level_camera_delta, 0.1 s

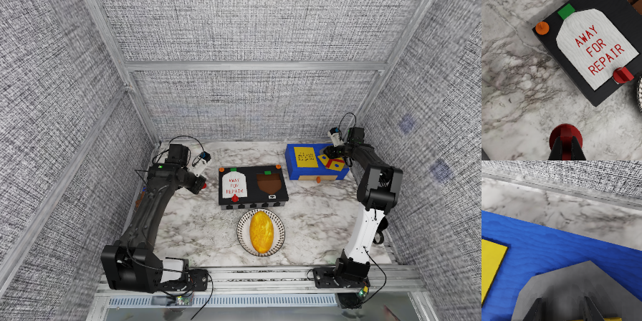R 462 779 701, -19 73 65, 96 1 27, 35. L -155 668 431, 30 86 41, 81 0 -58, 8. Camera 889, 0 77 63, 100 0 0

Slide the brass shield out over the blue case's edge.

R515508484495515498501 L500500500500500500492
